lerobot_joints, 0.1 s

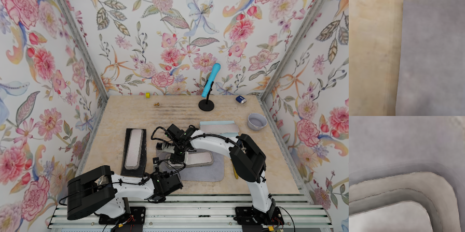R joints 52 121 91 -45 -8 -29, 268 74 41, 6 28 -96, 99 -14 2, 64. L joints -67 80 25 -21 -41 -73, 183 151 16, 67 9 -73, 17 -98 4, 38. Camera -124 67 863, 64 1 -77, 0 -100 -1
{"right_j1.pos": 52.0, "right_j2.pos": 121.4, "right_j3.pos": 91.1, "right_j4.pos": -44.5, "right_j5.pos": -7.6, "right_j6.pos": -29.3, "right_grip.pos": 70, "left_j1.pos": -67.1, "left_j2.pos": 80.2, "left_j3.pos": 24.9, "left_j4.pos": -21.1, "left_j5.pos": -40.7, "left_j6.pos": -73.3, "left_grip.pos": 42}

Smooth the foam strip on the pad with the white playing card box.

{"right_j1.pos": 51.8, "right_j2.pos": 122.1, "right_j3.pos": 90.9, "right_j4.pos": -42.3, "right_j5.pos": -6.5, "right_j6.pos": -28.7, "right_grip.pos": 58, "left_j1.pos": -66.9, "left_j2.pos": 81.0, "left_j3.pos": 24.6, "left_j4.pos": -22.8, "left_j5.pos": -40.3, "left_j6.pos": -73.1, "left_grip.pos": 42}
